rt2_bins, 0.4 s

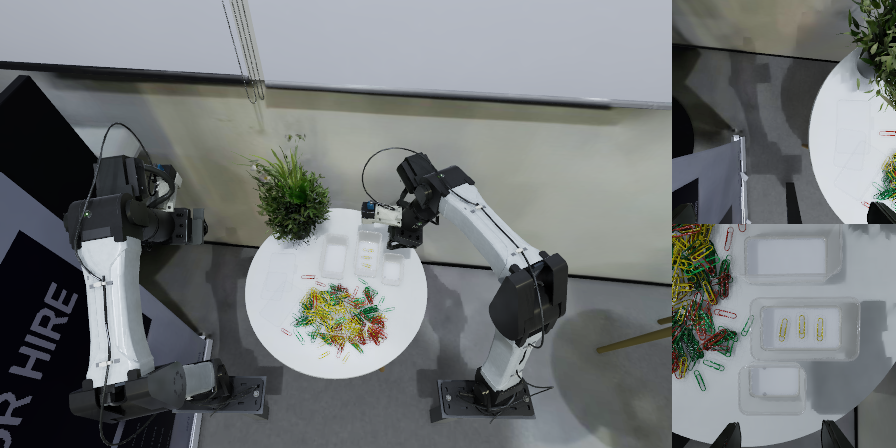R 332 -96 168, 3 37 -93, 99 -12 -1, 44. L 271 352 306, 47 -1 -88, 1 -100 2, 92. Camera -106 18 924, 53 3 -84, 2 -100 -2

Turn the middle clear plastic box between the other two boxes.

1 128 128 128 128 128 128 131 128 128 128 128 128 128 0
